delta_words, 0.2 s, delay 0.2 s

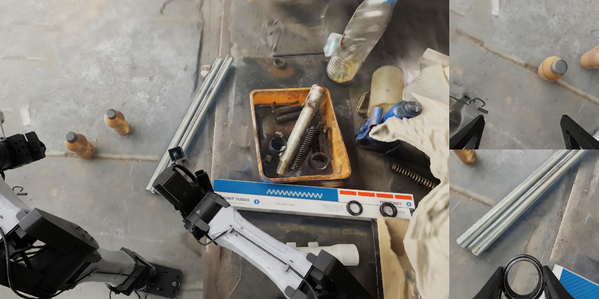R -98 709 240, -21 75 63, 93 -4 36, 43. L -494 618 274, -18 88 43, 92 -1 40, 85. Camera 820, 0 91 42, 100 0 0

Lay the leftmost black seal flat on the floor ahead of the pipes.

R left 143 down 10 away 29 tipnear 1 ccw 23 tipleft 2 close 15 L right 3 up 5 near 1 tipaway 0 close 1
